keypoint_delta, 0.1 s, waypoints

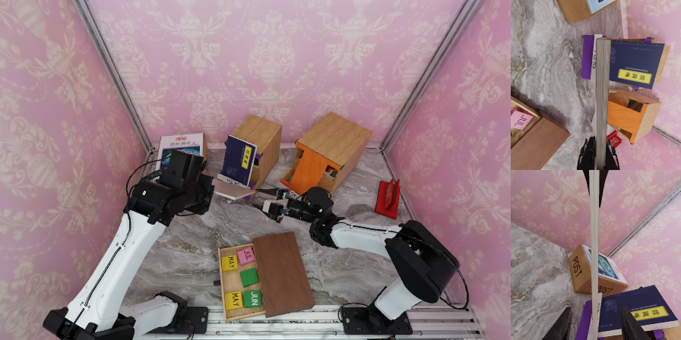R 9 652 423, -94 1 34, 25 -66 71, 42. L -129 581 404, 23 76 62, 26 -66 71, 7. Camera 885, 0 77 63, 100 0 0

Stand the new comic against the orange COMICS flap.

R499501501499503501502497507 L500497499499502499502493508
